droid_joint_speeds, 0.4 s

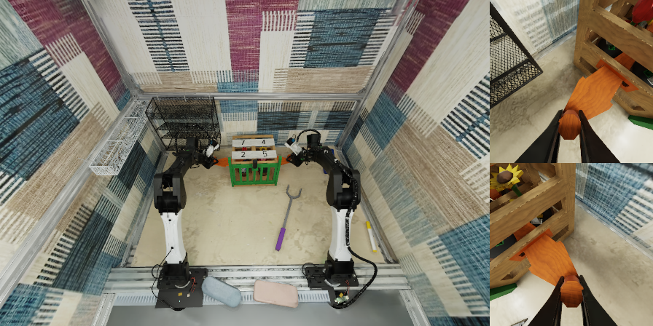R joints 1 132 109 -32 -32 -35, 569 -208 88, 47 53 -70, 72 -69 -4, 22. L joints -1 130 107 -32 31 34, 566 215 88, 48 -52 -71, -71 -71 4, 22. Camera -124 30 897, 64 1 -77, -1 -100 -2

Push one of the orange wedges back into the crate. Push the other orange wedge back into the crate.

[0.08, 0.02, 0.06, 0.03, -0.05, 0.07, 1.00, -0.11, 0.01, 0.02, 0.07, -0.02, -0.10, 1.00]
